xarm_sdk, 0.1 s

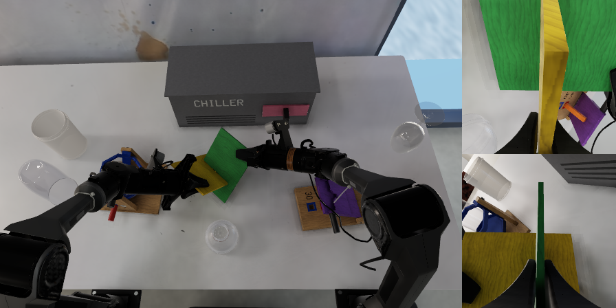R 369 -14 120, 31 87 -38, 51 -49 -71, 5. L 287 86 113, 19 -75 -64, 51 -48 71, 5. Camera 6 -18 852, 44 4 -90, 1 -100 -4
right.set_servo_cartesian([368.9, -14.1, 119.6, -118.5, -36.4, -1.5])
right.set_gripper_position(42)
left.set_servo_cartesian([286.6, 86.0, 112.5, 131.8, 16.8, 28.5])
left.set_gripper_position(42)

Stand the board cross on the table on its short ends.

right.set_servo_cartesian([373.2, -8.9, 120.5, -118.4, -36.4, -1.6])
right.set_gripper_position(0)
left.set_servo_cartesian([282.1, 81.1, 112.5, 131.8, 17.0, 28.4])
left.set_gripper_position(0)
